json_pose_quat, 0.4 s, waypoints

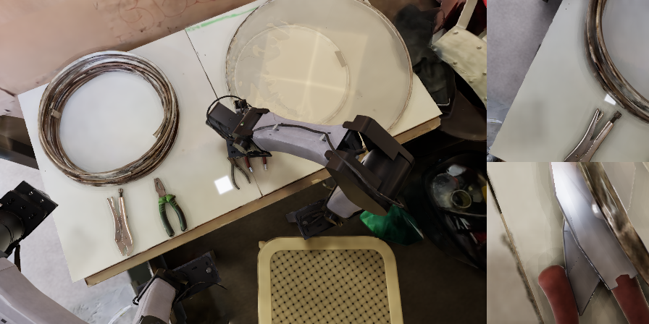R 265 -87 14, 16 -5 -99, -27 -96 0, 29. L 260 373 257, 41 18 -89, 42 -91 0, 80. Camera 70 10 796, 19 -9 -98, -42 -91 0
{"right": {"position": [0.265, -0.087, 0.014], "rotation": [0.011, 0.987, -0.136, 0.085], "gripper": 0.029}, "left": {"position": [0.260, 0.373, 0.257], "rotation": [0.047, -0.950, -0.210, -0.225], "gripper": 0.080}}

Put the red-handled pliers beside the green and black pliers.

{"right": {"position": [0.263, -0.088, 0.015], "rotation": [0.012, 0.988, -0.131, 0.084], "gripper": 0.000}, "left": {"rotation": [0.046, -0.950, -0.210, -0.225]}}
